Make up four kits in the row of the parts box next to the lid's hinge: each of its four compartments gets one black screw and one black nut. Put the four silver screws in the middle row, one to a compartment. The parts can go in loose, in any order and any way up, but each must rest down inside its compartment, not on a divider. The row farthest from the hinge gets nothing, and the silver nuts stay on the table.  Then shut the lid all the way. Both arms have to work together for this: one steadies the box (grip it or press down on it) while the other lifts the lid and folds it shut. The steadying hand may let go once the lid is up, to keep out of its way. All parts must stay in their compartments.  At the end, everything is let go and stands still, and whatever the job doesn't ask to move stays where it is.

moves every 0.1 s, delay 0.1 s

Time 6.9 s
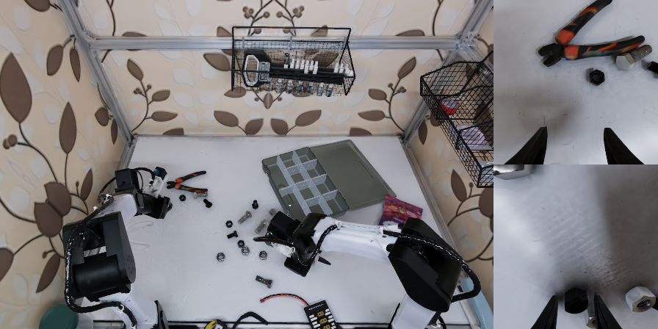C551 R540719330511599510550486585034 L429708379519583552593502462055

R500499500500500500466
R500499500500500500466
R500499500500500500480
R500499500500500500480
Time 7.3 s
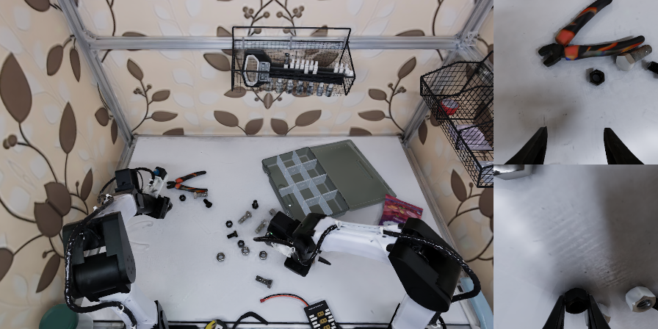C551 R540719330511599510550486585020 L429708379519583552593502462055

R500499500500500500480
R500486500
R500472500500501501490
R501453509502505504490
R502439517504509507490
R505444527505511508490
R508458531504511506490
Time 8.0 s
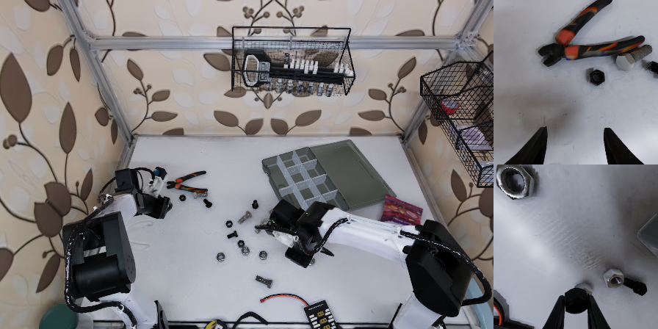C551 R539707335507599512555486582020 L429708379519583552593502462055

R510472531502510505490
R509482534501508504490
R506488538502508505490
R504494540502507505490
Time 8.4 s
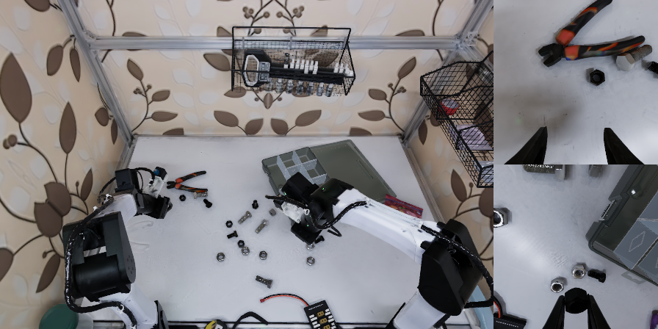C551 R543697347502599516566487574020 L429708379519583552593502463055

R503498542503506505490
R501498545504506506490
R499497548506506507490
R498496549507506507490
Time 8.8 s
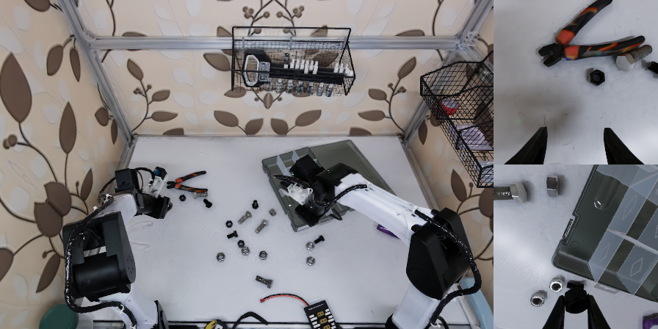C551 R546697359500599517573488568020 L429708379519583552593502463055

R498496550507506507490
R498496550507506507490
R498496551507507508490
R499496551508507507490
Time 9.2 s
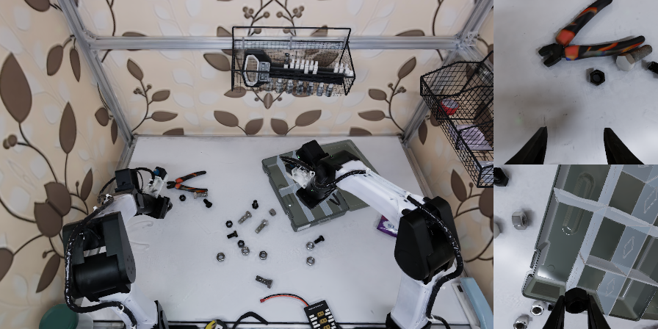C551 R548697374497598521579489561020 L429708379519583552593502463055

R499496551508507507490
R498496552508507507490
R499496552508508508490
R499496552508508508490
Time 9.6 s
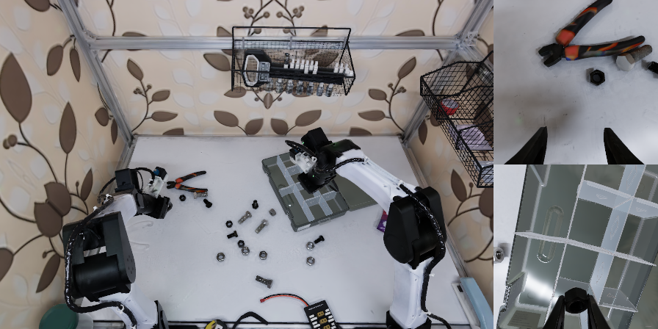C551 R550697388494596526583490554020 L429708379519583552593502463055

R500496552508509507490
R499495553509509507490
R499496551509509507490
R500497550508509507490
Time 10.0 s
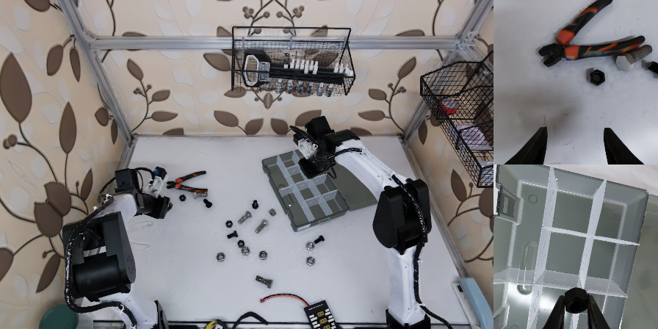C551 R552697403492594533588491547020 L429708379519583552593502463055

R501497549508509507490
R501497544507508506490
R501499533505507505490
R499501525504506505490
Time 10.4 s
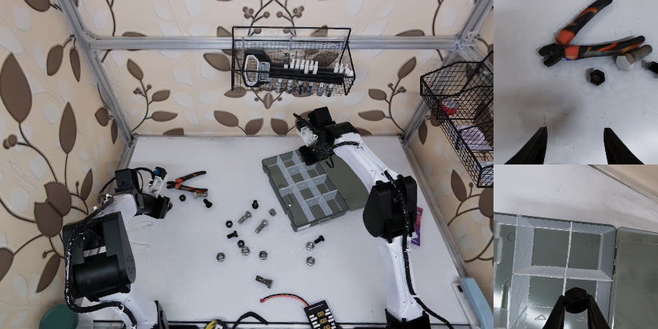C551 R554697418491591540592492539020 L429708379519583552593502463055

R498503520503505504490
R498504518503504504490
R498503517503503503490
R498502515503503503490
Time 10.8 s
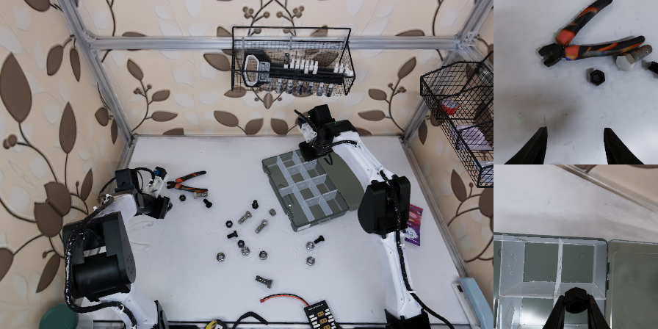C551 R554699423491590542593493536020 L429708379519583552593502463055

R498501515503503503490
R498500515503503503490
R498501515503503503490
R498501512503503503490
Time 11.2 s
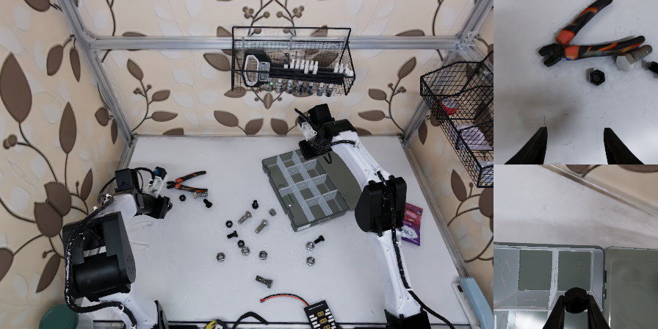C551 R555699426491590543593493535020 L429708379519583552593502463055

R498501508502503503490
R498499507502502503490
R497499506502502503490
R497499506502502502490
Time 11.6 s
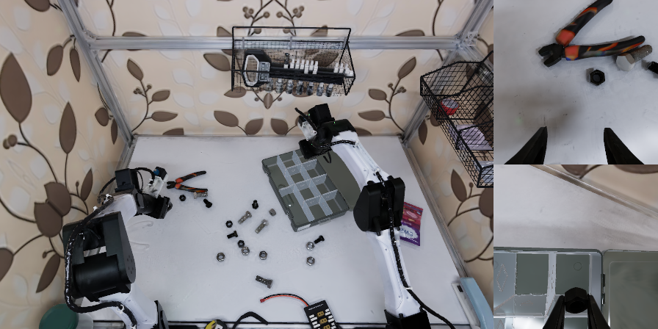C551 R555700427491590543594493534020 L429708379519583552593502463055

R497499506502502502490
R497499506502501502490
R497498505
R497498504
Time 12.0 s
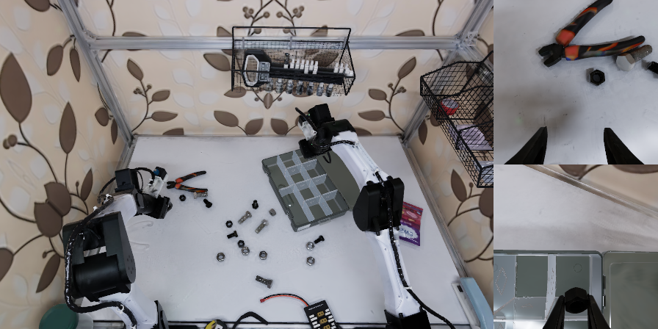C551 R555700428490590543594494533020 L429708379519583552593502463055

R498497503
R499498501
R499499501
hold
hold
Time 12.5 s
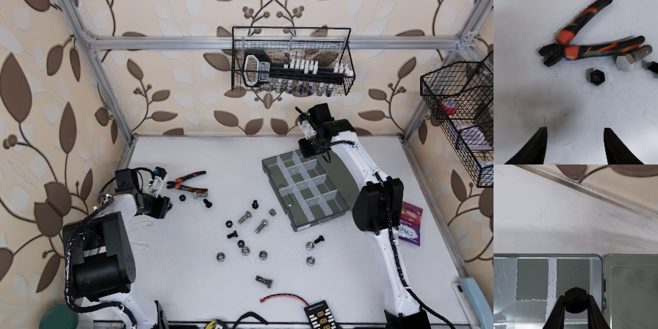C551 R554700429490589544594495532020 L429708379519583552593502463055

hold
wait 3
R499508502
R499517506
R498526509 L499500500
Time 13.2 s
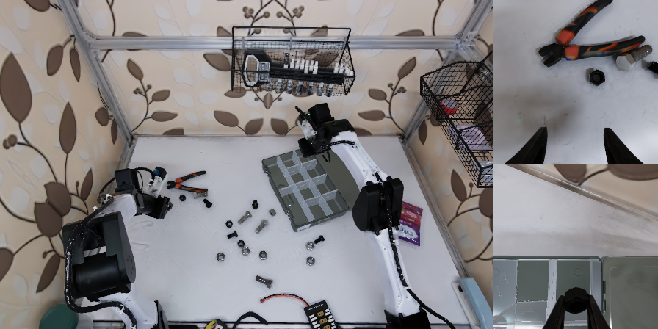C551 R554700430489588545594495532020 L429708379519583552593502463055

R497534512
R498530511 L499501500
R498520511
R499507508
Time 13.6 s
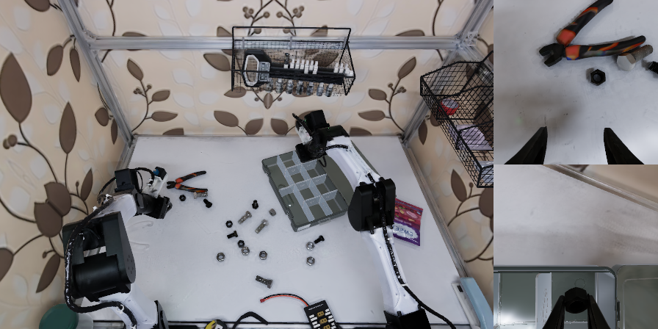C551 R553711431490590543594495533020 L429708379519583552593502463054

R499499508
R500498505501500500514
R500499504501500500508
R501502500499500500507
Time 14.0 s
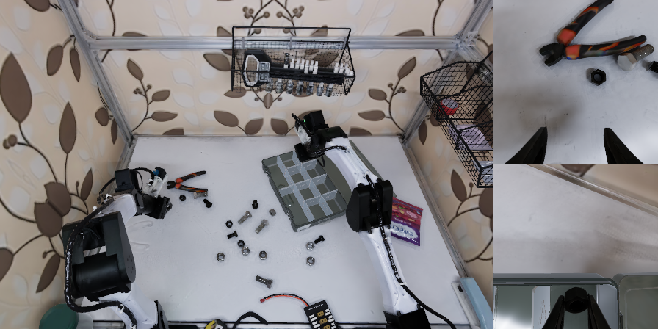C551 R553710435489588546594495532030 L429708379519583552593502463054

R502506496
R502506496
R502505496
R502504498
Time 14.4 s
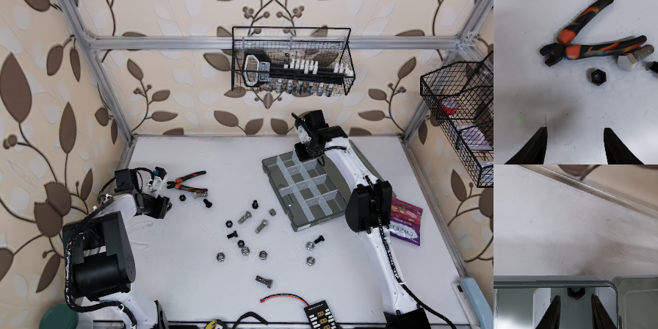C551 R553711434489589545594495533028 L429708379519583552593502463054

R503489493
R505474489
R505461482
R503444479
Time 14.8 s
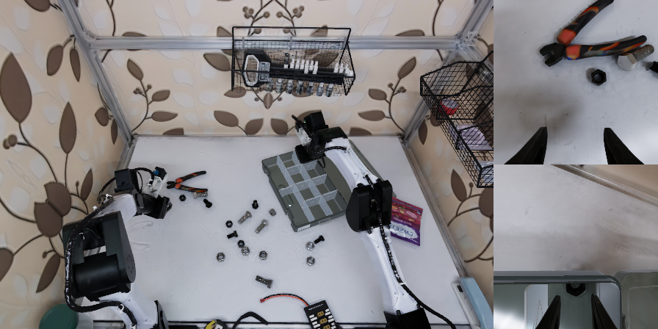C551 R554712431490591541595496532028 L429708379519583552593502463054

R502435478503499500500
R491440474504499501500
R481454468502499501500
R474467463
